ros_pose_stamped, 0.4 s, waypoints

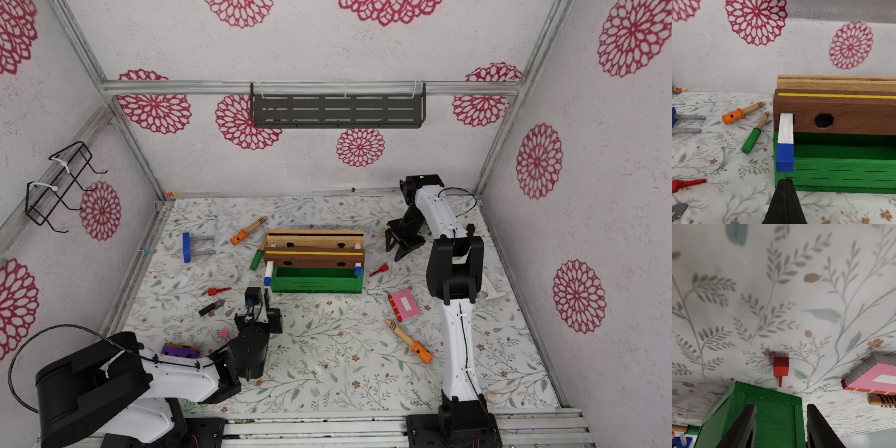R 445 -224 68, -16 29 -94, -86 -51 -1, 38. L 280 122 141, 99 -3 -13, -3 -100 0, 0. Camera -117 -51 881, 64 0 -77, -1 -100 -1
right_pose: {position: {x: 0.4450, y: -0.2236, z: 0.0684}, orientation: {x: -0.856, y: 0.489, z: 0.143, w: 0.089}}
right_gripper: {position: 0.0375}
left_pose: {position: {x: 0.2798, y: 0.1217, z: 0.1411}, orientation: {x: 0.752, y: -0.013, z: 0.659, w: 0.011}}
left_gripper: {position: 0.0000}

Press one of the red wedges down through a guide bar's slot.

right_gripper: {position: 0.0364}
left_pose: {position: {x: 0.2886, y: 0.1162, z: 0.1494}, orientation: {x: 0.748, y: -0.005, z: 0.663, w: 0.021}}
